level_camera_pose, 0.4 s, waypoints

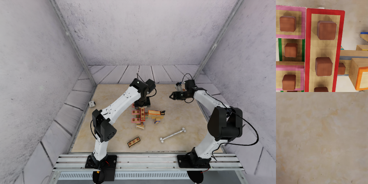R 313 640 493, -38 81 46, 93 33 19, 56. L 32 566 345, 8 99 13, 99 -9 9, 57. Camera 784, 0 76 65, 100 0 0
R578660373462581546593533519056 L508641336508599513599491509057

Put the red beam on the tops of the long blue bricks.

R596667386495586551597517480056 L508640335509599511599490508057
